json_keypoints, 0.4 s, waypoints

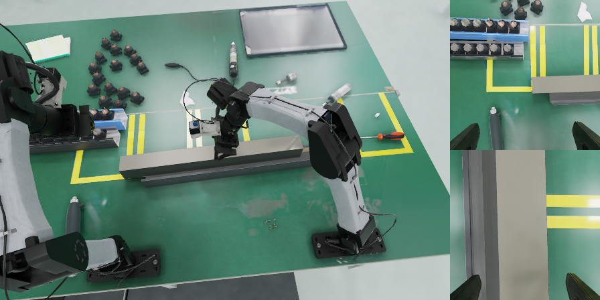R 320 33 87, -6 41 -91, 100 2 -6, 83. L 273 369 313, 47 1 -88, 1 -100 -1, 92. Camera -125 35 837, 50 -3 -87, -9 -100 -2
{"right": {"points": [326.9, -16.4, 196.1, 268.0, 31.8, 89.8, 371.2, 34.3, 84.1]}, "left": {"points": [217.4, 367.9, 419.1, 274.1, 313.4, 312.5, 272.6, 425.6, 313.4]}}

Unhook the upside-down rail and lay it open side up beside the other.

{"right": {"points": [322.9, -19.6, 164.2, 263.8, 28.2, 58.0, 366.7, 30.7, 51.9]}}
